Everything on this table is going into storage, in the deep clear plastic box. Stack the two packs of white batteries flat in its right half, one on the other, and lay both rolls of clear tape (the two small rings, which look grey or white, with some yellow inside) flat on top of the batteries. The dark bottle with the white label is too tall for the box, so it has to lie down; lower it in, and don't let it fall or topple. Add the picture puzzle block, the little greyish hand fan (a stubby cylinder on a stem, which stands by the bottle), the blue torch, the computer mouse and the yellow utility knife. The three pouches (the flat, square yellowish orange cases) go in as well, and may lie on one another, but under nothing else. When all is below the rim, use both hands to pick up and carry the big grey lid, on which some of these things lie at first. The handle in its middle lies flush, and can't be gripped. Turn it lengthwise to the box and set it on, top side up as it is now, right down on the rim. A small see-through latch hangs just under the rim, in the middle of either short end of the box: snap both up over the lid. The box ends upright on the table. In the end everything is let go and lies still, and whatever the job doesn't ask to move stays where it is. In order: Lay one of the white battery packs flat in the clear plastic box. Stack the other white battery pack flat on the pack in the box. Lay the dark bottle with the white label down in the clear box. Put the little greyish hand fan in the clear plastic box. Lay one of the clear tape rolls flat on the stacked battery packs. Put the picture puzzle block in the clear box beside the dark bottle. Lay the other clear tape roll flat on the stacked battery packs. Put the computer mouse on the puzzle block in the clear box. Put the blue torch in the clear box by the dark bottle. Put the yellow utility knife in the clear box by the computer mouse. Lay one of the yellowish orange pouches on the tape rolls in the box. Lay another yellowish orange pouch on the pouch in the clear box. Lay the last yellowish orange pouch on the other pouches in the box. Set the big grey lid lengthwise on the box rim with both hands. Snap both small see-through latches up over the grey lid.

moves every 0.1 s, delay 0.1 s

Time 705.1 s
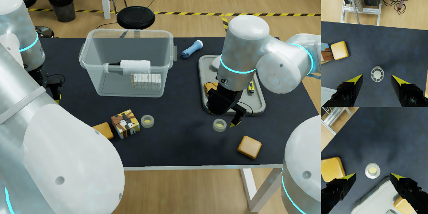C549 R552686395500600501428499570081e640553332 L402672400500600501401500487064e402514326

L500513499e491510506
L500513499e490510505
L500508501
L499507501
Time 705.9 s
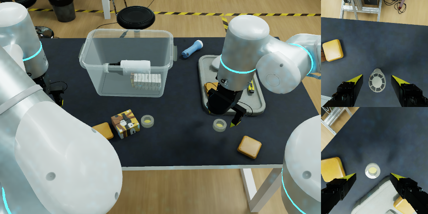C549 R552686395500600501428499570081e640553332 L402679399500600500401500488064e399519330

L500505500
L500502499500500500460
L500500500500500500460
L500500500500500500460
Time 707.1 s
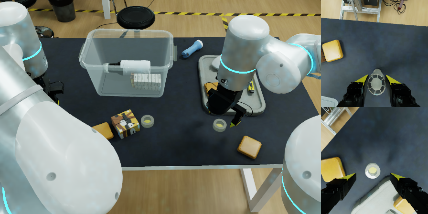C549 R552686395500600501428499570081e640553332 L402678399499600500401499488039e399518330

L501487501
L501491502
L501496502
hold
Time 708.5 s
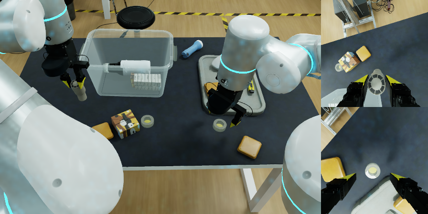C549 R552686395500600501428499570081e640553332 L431656410508599493404509526039e399514321

L555418525506527500490e500492481
L545422517505524502490e501492482
L536431511505520503490e501493485
L526445507505514503490e501495488
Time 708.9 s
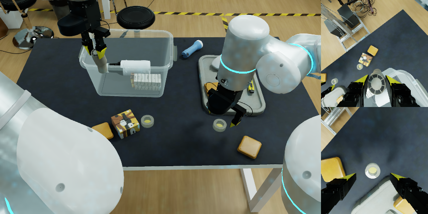C549 R552686395500600501428499570081e640553332 L450628415504600493420507560039e399511315

L515464504503508502490e501497492
L506483504502504501490e500498496
L501494504
L499499502
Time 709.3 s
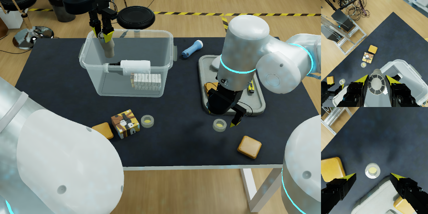C549 R552686395500600501428499570081e640553332 L456616416501600495427504568039e399510312

L499499501
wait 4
L500504504e497503505
L501514515500504500490e492512519
L506529529500510499490e487526540
L514544541500514499490e486539558
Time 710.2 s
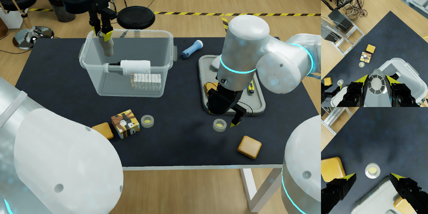C549 R552686395500600501428499570081e640553332 L455619421500600497430502571039e397514317

L524557549501517499490e489551571
L539565553501519499490e497560578
L553568552501520499490e508565580
L565564548502521499490e519565575
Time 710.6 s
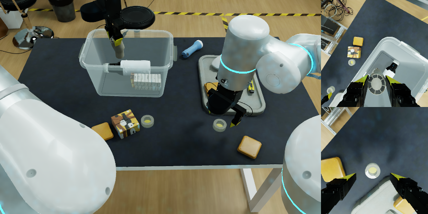C549 R552686395500600501428499570081e640553332 L462638441499600502449498586039e393532341

L571557542503520499490e527561566
L570546533504518499490e531552554
L561533524503514500490e529539540
L543521512502509500490e522524525
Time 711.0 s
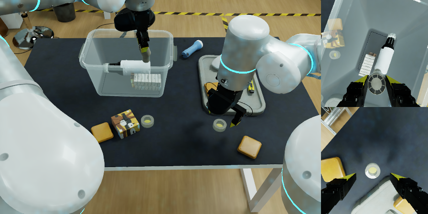C549 R552686395500600501428499570081e640553332 L484657457500600508473492596039e400553363

L523510505500504499490e512511512
L507505500
L501502500
L501501499
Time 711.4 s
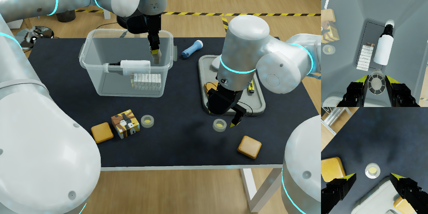C549 R552686395500600501428499570081e640553332 L492660460501600509478491597039e405558368

L502501498
L502501498
L501501499
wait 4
L501506500
L501511500
L500515500
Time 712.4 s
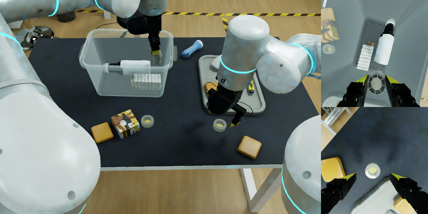C549 R552686395500600501428499570081e640553332 L493662460501600509478492597039e405558368

L500515501
L500516501
L500516501
L499516501
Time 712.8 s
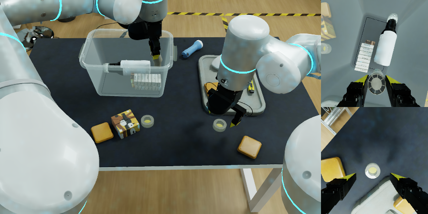C549 R552686395500600501428499570081e640553332 L493667460501600509478492597039e406560370

L499515501
L500515501
L500514501
L500510501
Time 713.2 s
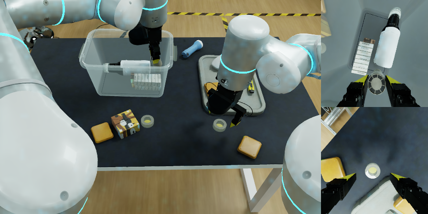C549 R552686395500600501428499570081e640553332 L493673460501600509478492597039e408562371

L500509501
L500509501
L500509501
L500506501
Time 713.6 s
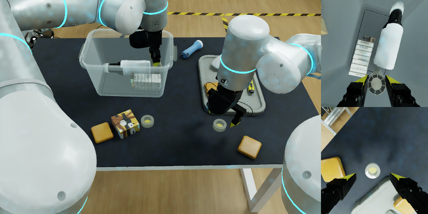C549 R552686395500600501428499570081e640553332 L493676460501600508478492597039e409563372

L500505501
L500506501
L499505501
L499502501501500500514
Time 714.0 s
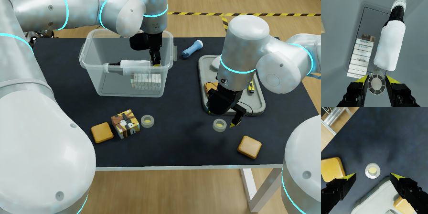C549 R552686395500600501428499570081e640553332 L493679460501600508478492597039e409564373

L500500501501500500507
L499500500500500500505
hold
hold
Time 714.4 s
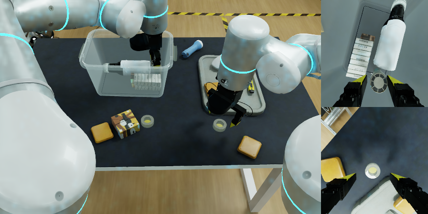C549 R552686395500600501428499570081e640553332 L493679460501600509479492597046e409564373

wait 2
L499494500
L500489499
L501484500501500500537
L501483500501500500537
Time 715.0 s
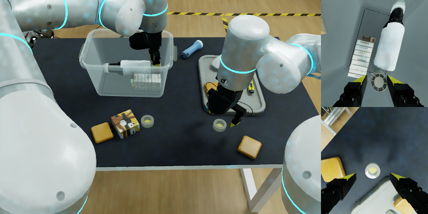C549 R552686395500600501428499570081e640553332 L493677460501600508478492597052e409564372

L501489500500500500523
L501494500500500500505
hold
hold
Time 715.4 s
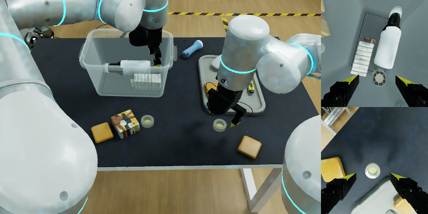C549 R552686395500600501428499570081e640553332 L493673460501600509478492597081e408562371

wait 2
L499498499500498500500e498499499
L495491495499494499500e492497495
L490482489498490498500e484494489
L485471485497485497500e476491482
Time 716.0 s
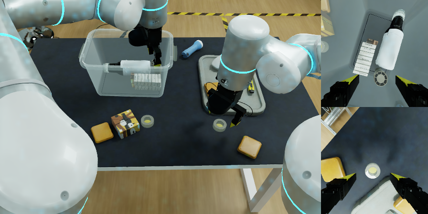C549 R552686395500600501428499570081e640553332 L492672458501600507472493596082e406561370

L480463481497482497500e470489477
L476455478498479497500e466488471
L473451474498477498500e464487466
L470448471498477498500e463487462
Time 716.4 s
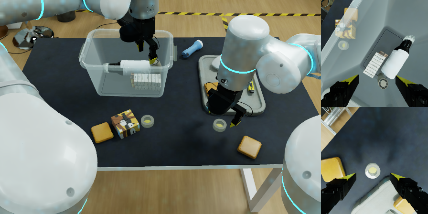C549 R552686395500600501428499570081e640553332 L484659449502600502446499584082e396558361

L469448470499477499500e464488460
L468450469500477500500e466489458
L469454470501480500500e470490459
L471460472501482501500e474491462
